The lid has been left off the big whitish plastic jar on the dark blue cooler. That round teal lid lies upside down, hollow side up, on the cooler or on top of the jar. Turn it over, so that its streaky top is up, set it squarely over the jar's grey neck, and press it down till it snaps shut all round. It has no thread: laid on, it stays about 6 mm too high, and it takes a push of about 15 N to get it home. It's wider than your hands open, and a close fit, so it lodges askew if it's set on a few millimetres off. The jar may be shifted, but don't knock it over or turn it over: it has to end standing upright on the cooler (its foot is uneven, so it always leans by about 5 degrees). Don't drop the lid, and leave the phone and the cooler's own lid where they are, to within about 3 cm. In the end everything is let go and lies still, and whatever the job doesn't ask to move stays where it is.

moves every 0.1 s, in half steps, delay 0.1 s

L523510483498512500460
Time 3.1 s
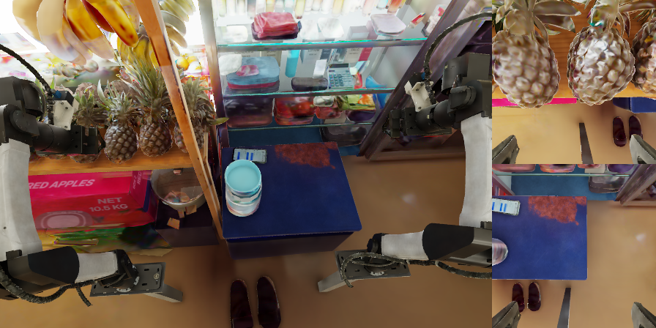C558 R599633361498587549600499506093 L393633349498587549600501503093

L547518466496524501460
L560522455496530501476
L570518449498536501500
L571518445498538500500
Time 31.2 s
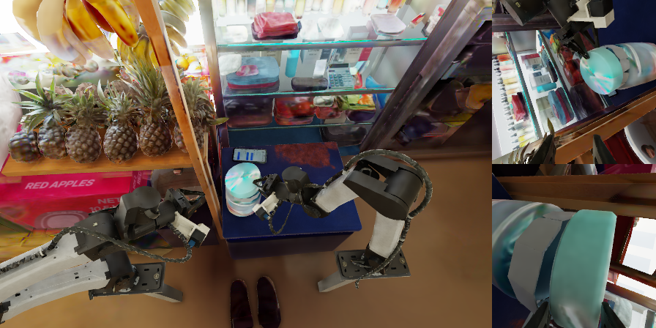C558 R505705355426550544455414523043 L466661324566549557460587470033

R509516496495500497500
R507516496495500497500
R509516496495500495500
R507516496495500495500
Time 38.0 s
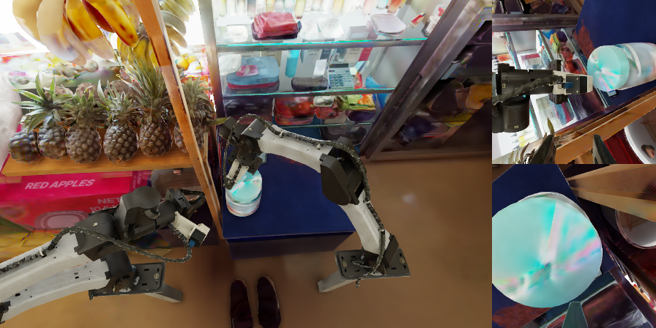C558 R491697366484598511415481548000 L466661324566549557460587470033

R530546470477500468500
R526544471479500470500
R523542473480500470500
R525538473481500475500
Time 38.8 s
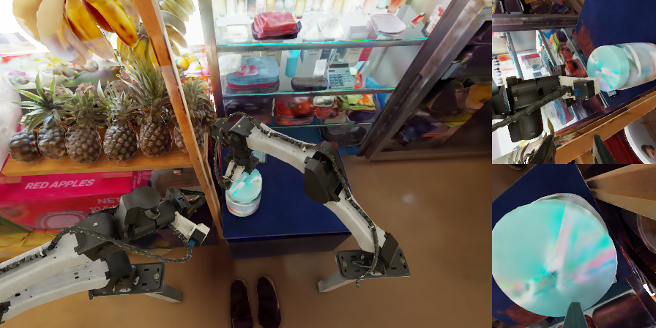C558 R491701366494600505413493549000 L466661324566549557460587470033

R523528475487498485500
R520526476489500485500
R514518483492500490500
R507506489497500495500
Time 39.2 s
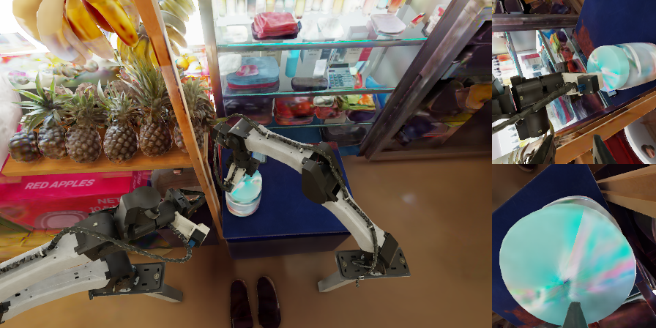C558 R493704364500600500413500549000 L466661324566549557460587470033

R502496499
R500496502
R501496502
R500496502
R500496502
R500496502
R500496502
R500496502
R500496502
R500496502
R500506498
R501516494
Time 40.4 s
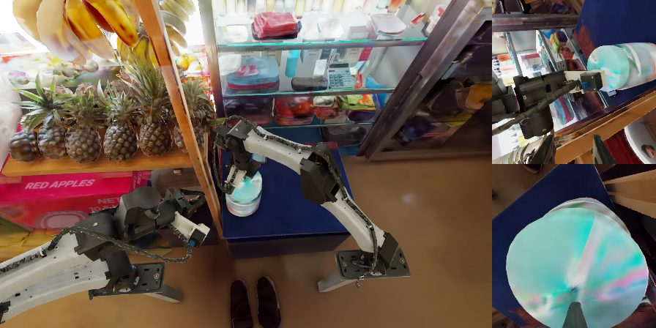C558 R494706362503600499413503549000 L466661324566549557460587470033

R499518498
R489508503504500507500
R488518505502500507500
R489530503
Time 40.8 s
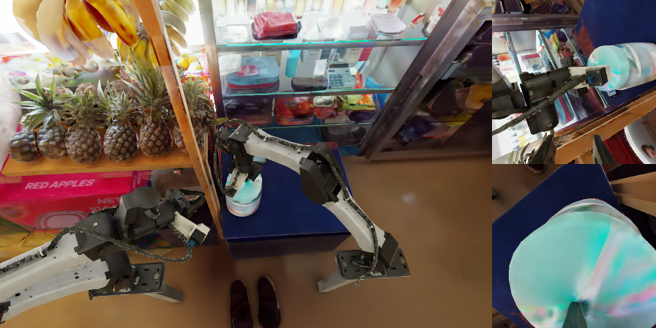C558 R496708361504600498413504550000 L466661324566549557460587470033

R489544503
R489556503
R489568503
R489580503
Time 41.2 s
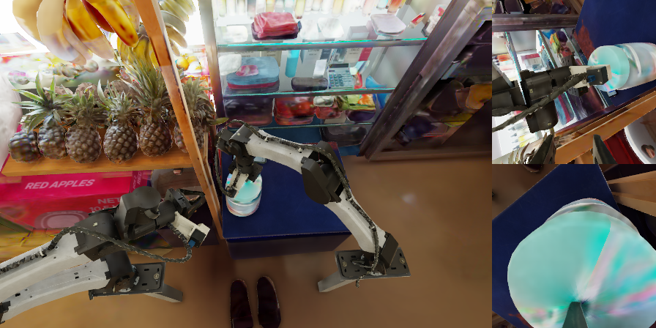C558 R496709362502600500413502550000 L466661324566549557460587470033

R491580502
R492570500
R494570499
R494570499
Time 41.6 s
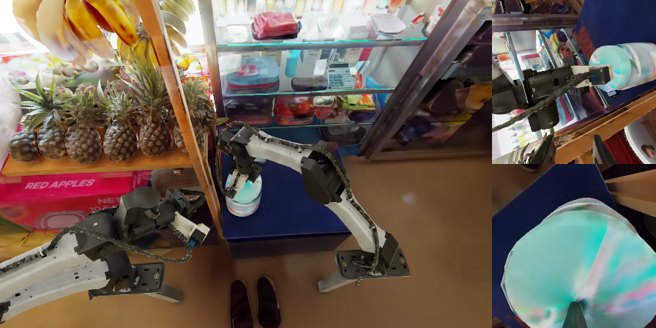C558 R495710362501600501413500550000 L466661324566549557460587470033

R494570499
R494570499
R494538499
R494506499
R494508499
R494510499
R499514496
R501516494495498497500
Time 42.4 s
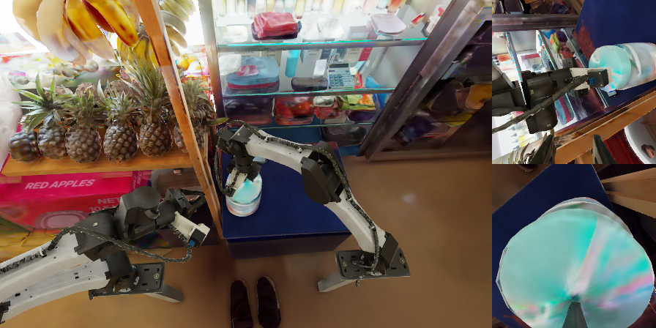C558 R494709363500600501413499550000 L466661324566549557460587470033

R499516496
R499518496
R499516496
R501510494
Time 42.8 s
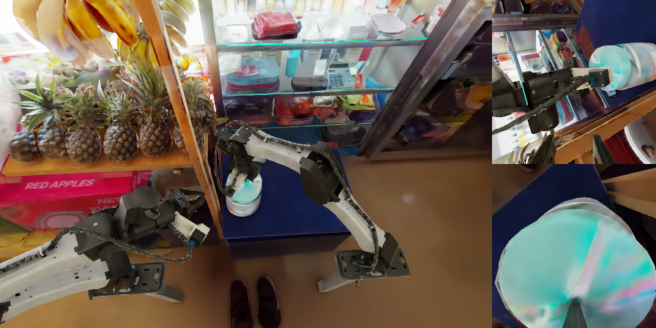C558 R494710363501600500413500550000 L466661324566549557460587470033

R501510496
R499510496
R499508496
R501508496
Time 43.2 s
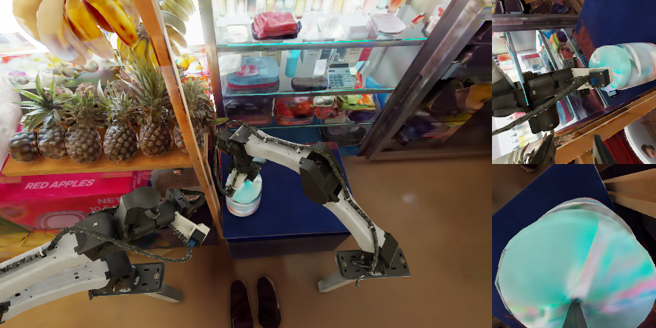C558 R494710363501600500413501549000 L466661324566549557460587470033

R501508496
R501508496
R501508496
R501508496
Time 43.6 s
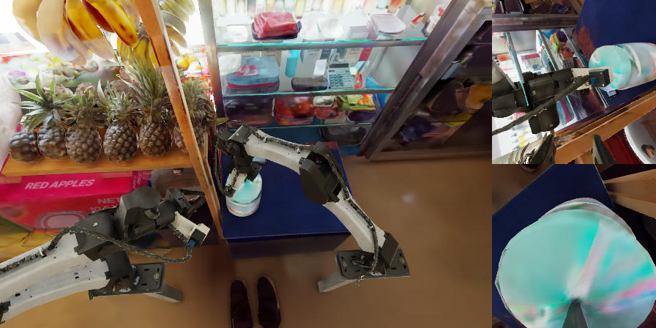C558 R494710363501600500413501549000 L466661324566549557460587470033

R501508496
R501508496
R503472495498502500540
R508436494498502500540
R525412490501500502533
R547394487505500503511
R575378481508500502505
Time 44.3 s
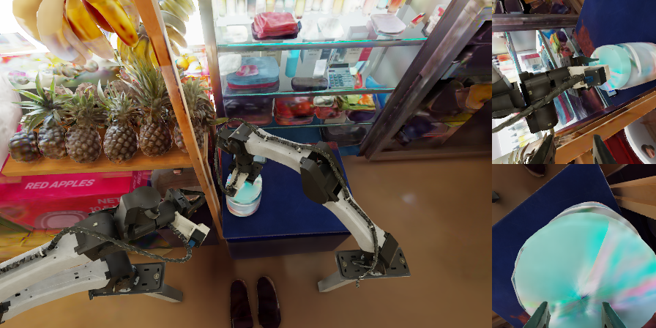C558 R498708359505600494413508549049 L466661324566549557460587470033

R579352489513500507500
R552368507516502512500
R529402515516502510500
R513438515513500507500
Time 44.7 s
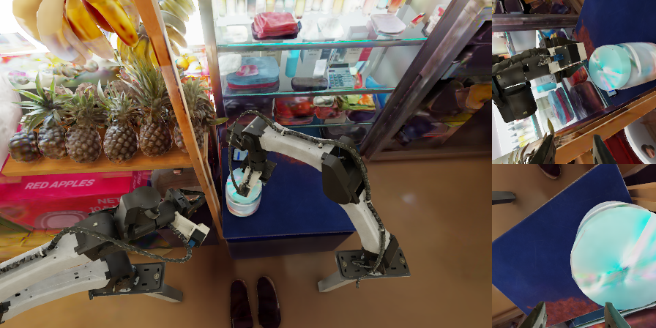C558 R507696356503600494413506549049 L466661324566549557460587470033

R512456511510500502500
R509456513512500503500
R507454512511502505500
R507454512511502505500
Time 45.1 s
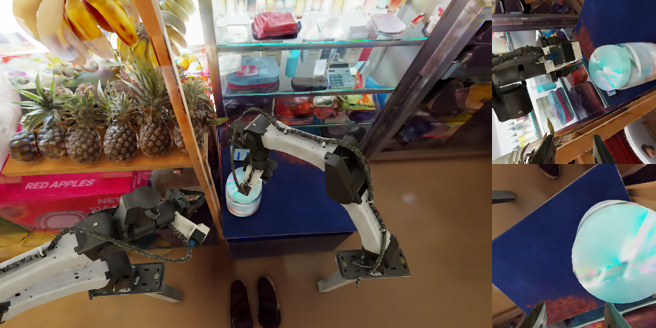C558 R507695356503600494413505548049 L466661324566549557460587470033

R507460512512502503500
R507472512508502502500
R504490507
R501502506
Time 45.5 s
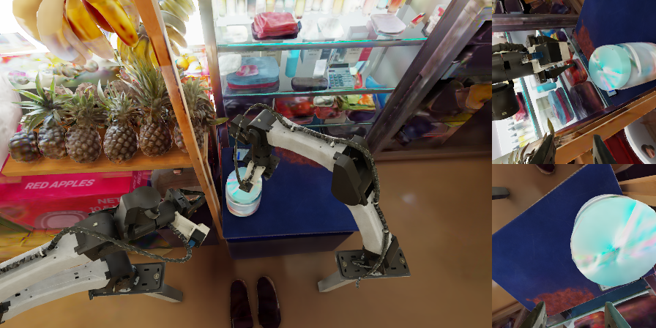C558 R508689357501600498413502549049 L466661324566549557460587470033

R499504504
R498502501
R496502501
R496502501
R496502501
R496504501
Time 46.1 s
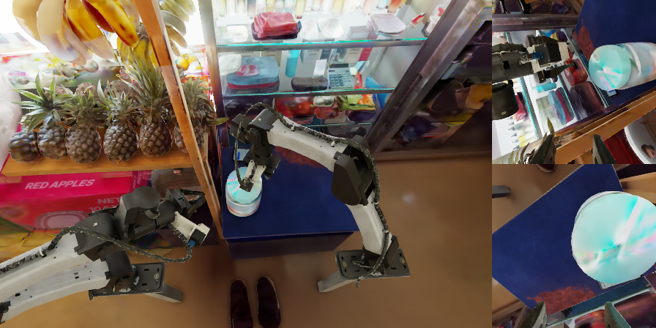C558 R508689357501600499413501549049 L466661324566549557460587470033

R498504500
R498504500
R498504500
R498504500
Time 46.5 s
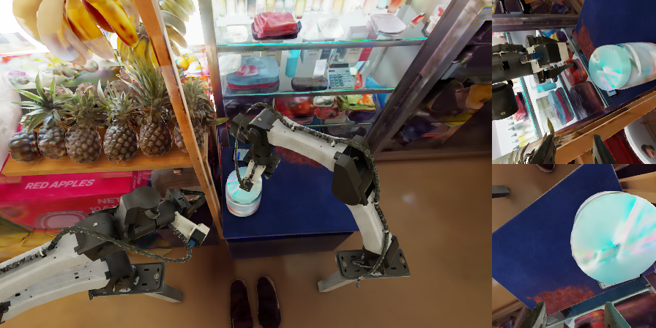C558 R508689357501600499413501549049 L466661324566549557460587470033

R498504500
R498504500
R498504500
R498504500
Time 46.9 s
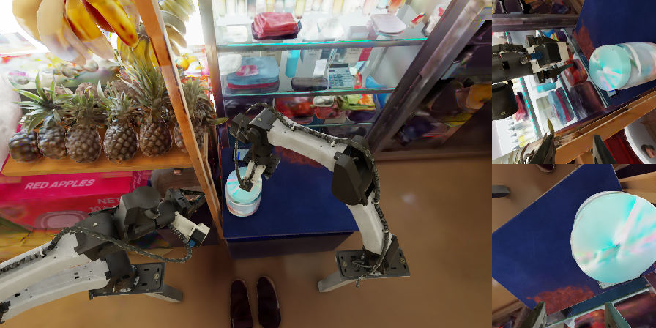C558 R508689357501600499413501549049 L466661324566549557460587470033

R498504500
R498504500
R498504500
R498504500
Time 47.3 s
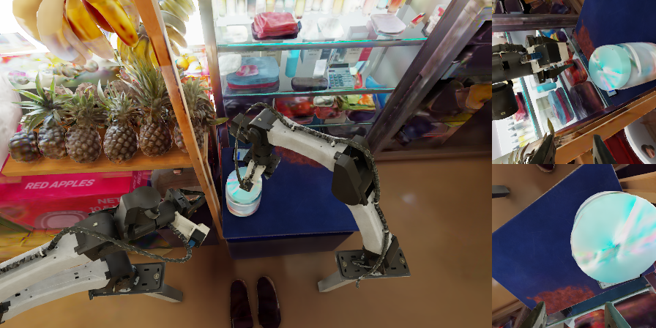C558 R508689357501600499413501549049 L466661324566549557460587470033

R498504500
done
